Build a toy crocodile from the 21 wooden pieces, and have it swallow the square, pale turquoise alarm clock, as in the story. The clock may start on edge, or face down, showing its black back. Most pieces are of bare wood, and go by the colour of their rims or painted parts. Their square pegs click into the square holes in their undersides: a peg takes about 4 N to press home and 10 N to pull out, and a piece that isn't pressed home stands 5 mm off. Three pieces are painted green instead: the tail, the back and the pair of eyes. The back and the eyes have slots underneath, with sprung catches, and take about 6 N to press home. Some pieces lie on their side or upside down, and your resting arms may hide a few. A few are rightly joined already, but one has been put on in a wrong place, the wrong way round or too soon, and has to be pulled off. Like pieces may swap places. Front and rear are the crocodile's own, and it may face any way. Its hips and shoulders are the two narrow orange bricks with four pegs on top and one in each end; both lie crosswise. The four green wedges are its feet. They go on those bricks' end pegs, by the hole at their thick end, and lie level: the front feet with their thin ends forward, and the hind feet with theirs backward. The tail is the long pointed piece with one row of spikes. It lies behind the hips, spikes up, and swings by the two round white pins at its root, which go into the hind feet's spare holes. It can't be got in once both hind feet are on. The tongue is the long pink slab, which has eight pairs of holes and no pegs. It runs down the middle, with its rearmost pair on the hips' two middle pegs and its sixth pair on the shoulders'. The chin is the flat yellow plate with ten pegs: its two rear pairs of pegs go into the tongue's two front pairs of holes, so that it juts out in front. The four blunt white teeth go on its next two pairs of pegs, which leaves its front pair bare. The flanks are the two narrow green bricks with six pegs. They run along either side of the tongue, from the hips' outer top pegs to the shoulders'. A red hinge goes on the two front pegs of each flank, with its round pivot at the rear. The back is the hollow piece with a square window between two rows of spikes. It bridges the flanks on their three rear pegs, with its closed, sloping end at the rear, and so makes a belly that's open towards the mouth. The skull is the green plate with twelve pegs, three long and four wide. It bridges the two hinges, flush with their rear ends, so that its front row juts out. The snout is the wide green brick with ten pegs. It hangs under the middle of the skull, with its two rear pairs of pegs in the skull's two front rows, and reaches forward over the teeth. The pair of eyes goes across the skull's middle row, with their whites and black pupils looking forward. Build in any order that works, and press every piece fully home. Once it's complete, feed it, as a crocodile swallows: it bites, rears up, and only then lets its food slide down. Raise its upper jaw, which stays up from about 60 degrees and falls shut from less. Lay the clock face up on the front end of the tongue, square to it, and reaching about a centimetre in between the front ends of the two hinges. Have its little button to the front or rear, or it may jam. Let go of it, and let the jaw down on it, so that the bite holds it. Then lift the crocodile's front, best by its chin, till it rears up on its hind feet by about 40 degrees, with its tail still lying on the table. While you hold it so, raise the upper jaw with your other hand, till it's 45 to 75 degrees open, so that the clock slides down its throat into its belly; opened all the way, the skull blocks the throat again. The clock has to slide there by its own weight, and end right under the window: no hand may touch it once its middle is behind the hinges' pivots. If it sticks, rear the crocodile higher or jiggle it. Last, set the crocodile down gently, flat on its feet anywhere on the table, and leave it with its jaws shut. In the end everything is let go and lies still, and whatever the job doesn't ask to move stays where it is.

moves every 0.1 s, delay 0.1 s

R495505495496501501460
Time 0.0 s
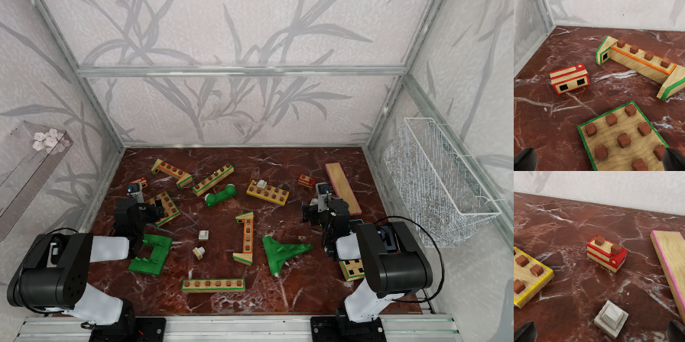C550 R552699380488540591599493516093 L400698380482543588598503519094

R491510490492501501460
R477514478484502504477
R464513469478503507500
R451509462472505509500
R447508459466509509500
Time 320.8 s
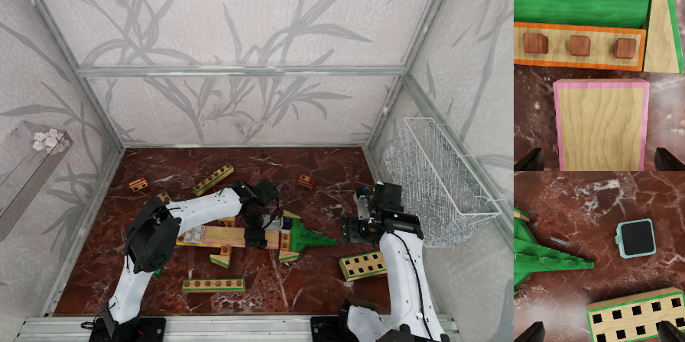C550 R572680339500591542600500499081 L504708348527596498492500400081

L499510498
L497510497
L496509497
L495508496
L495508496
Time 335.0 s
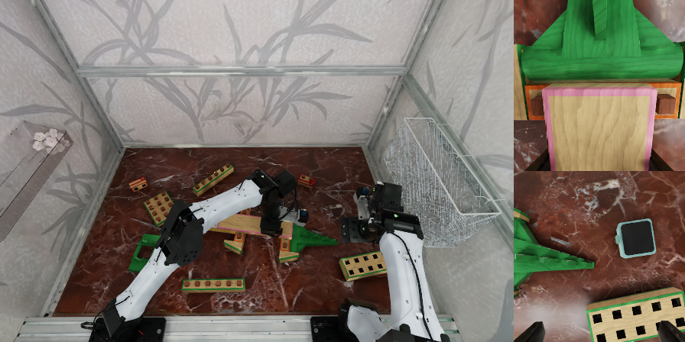C550 R572680339500591542600500499081 L516707355523597497484500401063

L496503501
L496503501
L497503501
L497501501
hold
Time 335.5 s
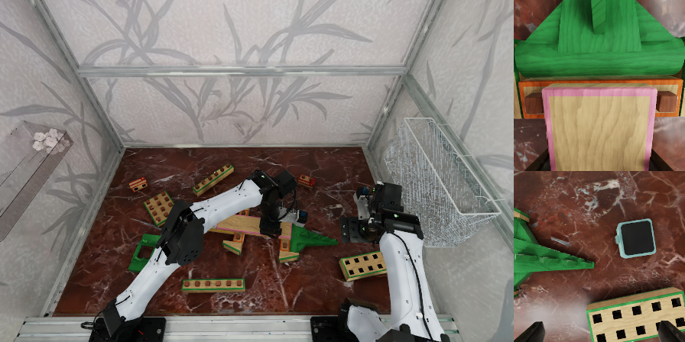C550 R572680339500591542600500499081 L515708355521598495485499401063

hold
hold
L502499499
hold
hold
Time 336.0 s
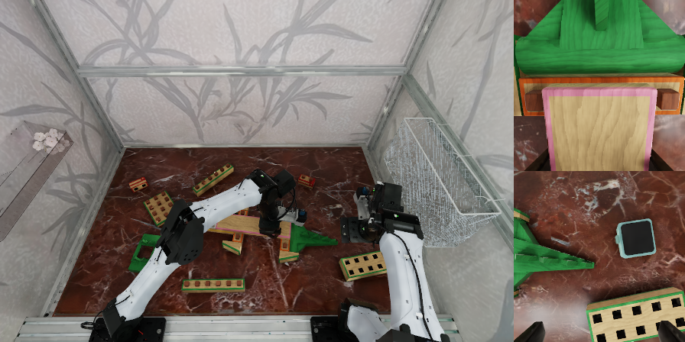C550 R572680339500591542600500499081 L515708355521598495485498401063

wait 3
L500500497502501501490
L500498495503500502490
L500499496503500502490
L500498497
L500497498
L500497499
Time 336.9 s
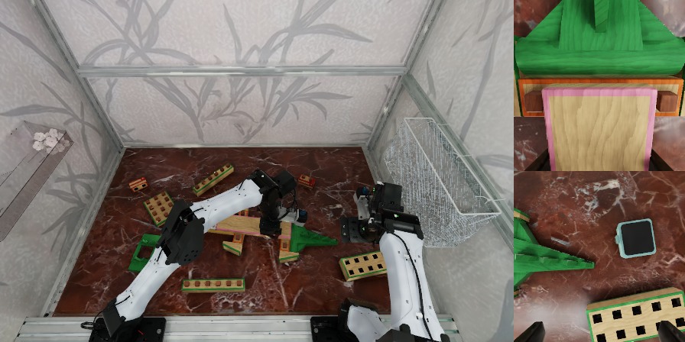C550 R572680339500591542600500499081 L515708355521598495486498401063

L499497499
L499497499
L500497499
L500495499
L500493500
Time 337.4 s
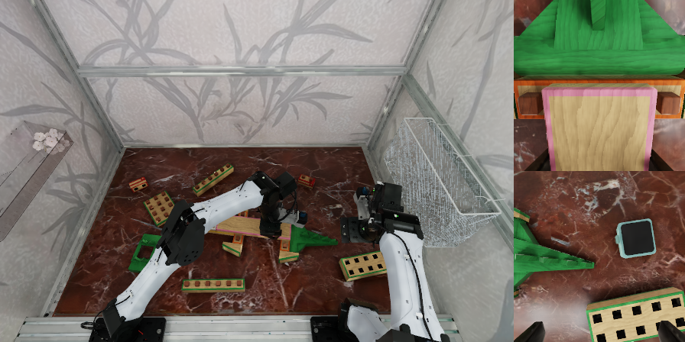C550 R572680339500591542600500499081 L515709355520598496486499401063

L500493500
L500491500
L500491500
L500492500
L500495500
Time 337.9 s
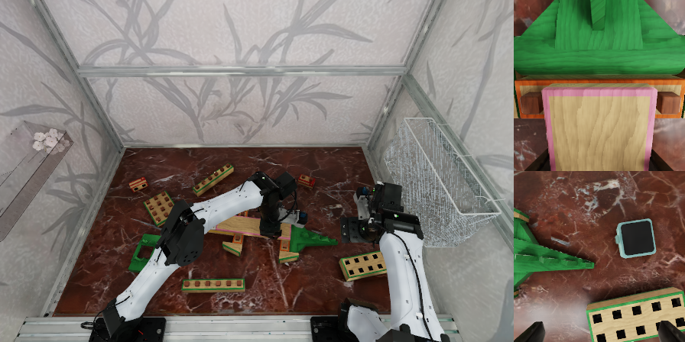C550 R572680339500591542600500499081 L515708355520598497486500401063

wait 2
L499502499
L500502499
L499504500498500500490
L498505501
L498504501
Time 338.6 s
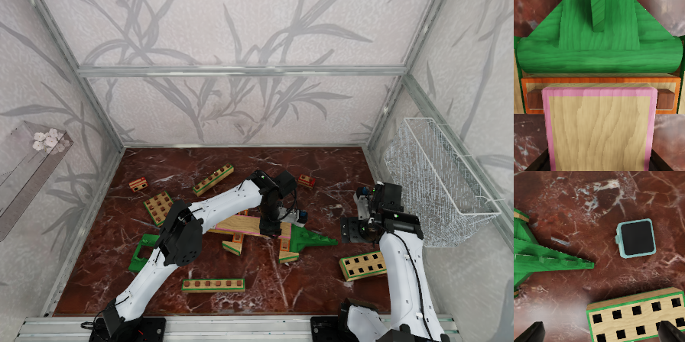C550 R572680339500591542600500499081 L515707355520598497486500401063

L498505501
L498504501
L499503502
L500502503
L500502502
L501502502
L501502501
L501502501
L501502501
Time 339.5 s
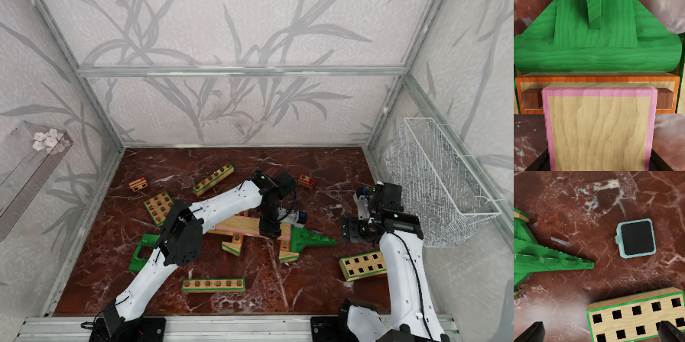C550 R572680339500591542600500499081 L515708354520598496486499401063

L500502502
L500502502
L500502502
L500502502
L500502501
L500502500
